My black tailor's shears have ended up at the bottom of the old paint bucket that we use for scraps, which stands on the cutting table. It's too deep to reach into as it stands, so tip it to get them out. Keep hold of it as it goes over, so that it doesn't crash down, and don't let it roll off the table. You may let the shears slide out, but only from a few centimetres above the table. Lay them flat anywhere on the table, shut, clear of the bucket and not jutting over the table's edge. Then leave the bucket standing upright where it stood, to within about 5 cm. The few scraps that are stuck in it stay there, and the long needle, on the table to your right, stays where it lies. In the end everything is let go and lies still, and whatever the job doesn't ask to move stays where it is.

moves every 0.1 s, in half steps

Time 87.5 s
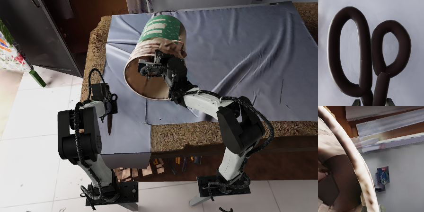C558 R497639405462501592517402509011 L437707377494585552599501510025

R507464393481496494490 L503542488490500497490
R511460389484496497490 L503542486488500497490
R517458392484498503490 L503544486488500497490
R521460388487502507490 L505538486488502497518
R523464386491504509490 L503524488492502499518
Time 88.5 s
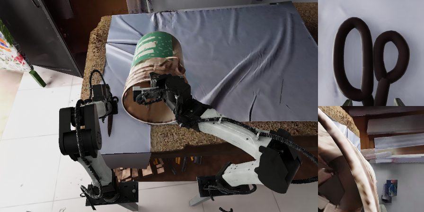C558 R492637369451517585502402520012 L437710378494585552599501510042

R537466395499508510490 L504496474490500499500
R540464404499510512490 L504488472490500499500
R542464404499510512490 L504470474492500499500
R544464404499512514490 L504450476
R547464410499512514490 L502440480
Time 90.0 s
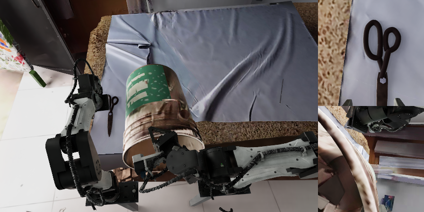C558 R494636312439525575484403519012 L433683367491587549599502513042

R570440444492520519490 L480424453
R568438452489522517490 L480430453504504498500
R555434510486534523490 L471426446506504498500
R548426566482546528490 L465424437508502497500
R549420606479554534490 L478440452506504498500
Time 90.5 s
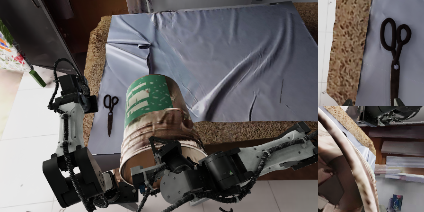C558 R494628304441531575490405531011 L424672358489585551598502518042

R552424614480552530490 L498456472504508498500
R551448586488540519490 L515474489502510496500
R553458578489532513490 L515482493502510496500
R555460578485528511490 L514480497504508496500
R557458584483528511490 L514480497504506498500
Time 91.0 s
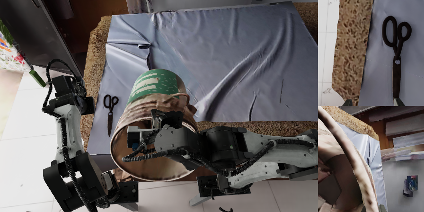C558 R496617321452535581509411544011 L424670355491585551599501515042

R559460587483530511490 L510480499504504498500
R559466583481530512490 L506482500
R557470578483528509490 L504488500
R561472579483532511490 L502496498
R565474581481534512490
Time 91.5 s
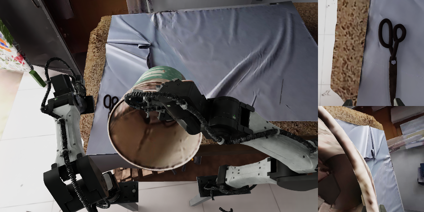C558 R500611337458543580521419555011 L425668355492584553599500514042

R562478569485534509490
R564482569485536509490
R568482571485540509490
R565484561487538507490
R570488564485542509490
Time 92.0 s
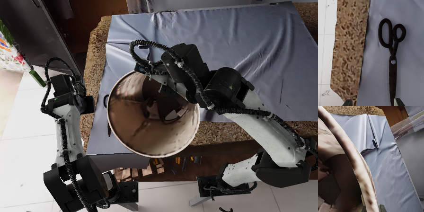C558 R504607352466551579536429561011 L425668355492584553599500514042

R574490566485544509490
R588490571483548511490
R598492570483552513490
R584496545489544509490
R589498539489544509490
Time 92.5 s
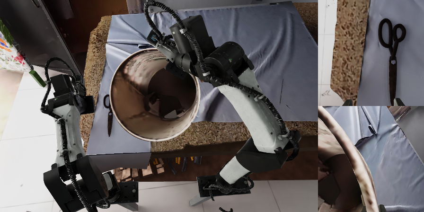C558 R512606366476558578554442560011 L425668355492584553599500514042

R595498538489546509490
R608500543485550511490
R614502539485554513490
R617504528487554513490
R620506518489556511490
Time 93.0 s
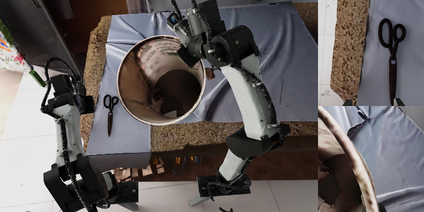C558 R526607376486565575573456552011 L425668355492584553599500514042

R619506510489554511490
R619506504489554511490
R620508498489554511490
R622508492491554511490
R621510488491552509490
